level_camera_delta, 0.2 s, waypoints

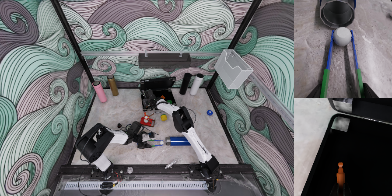R -9 845 688, -27 71 64, 92 1 38, 8. L 18 850 308, 75 66 -2, 0 -3 -100, 53. Camera 876, 0 76 65, 100 1 0

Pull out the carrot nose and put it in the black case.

R500500500500500500492 L515492508503499497490
